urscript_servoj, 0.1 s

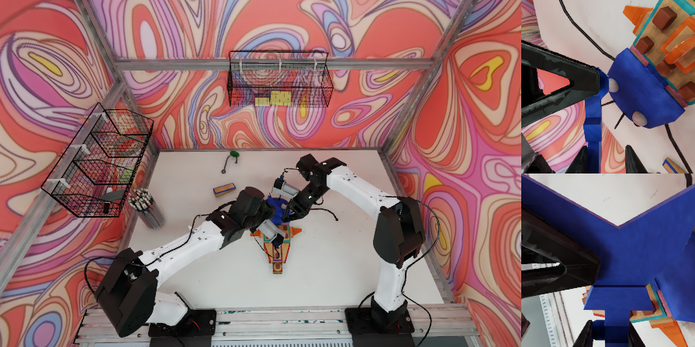R joints 28 112 95 -70 -40 -28, 287 -26 150, -27 60 -75, 76 -35 -55, 25. L joints -42 80 53 -12 0 105, 304 32 169, 57 -52 -64, -29 60 -74, 30. Camera -116 69 891, 63 -1 -78, -1 -100 0
servoj([0.4885, 1.9608, 1.6644, -1.2146, -0.7062, -0.4869]) # right
rq_move(185) # right
servoj([-0.7344, 1.4024, 0.9259, -0.2146, 0.0021, 1.8392]) # left
rq_move(172) # left

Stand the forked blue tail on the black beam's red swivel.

rq_move(255) # right
servoj([-0.7326, 1.4250, 0.9523, -0.1754, 0.0052, 1.8384]) # left
rq_move(174) # left
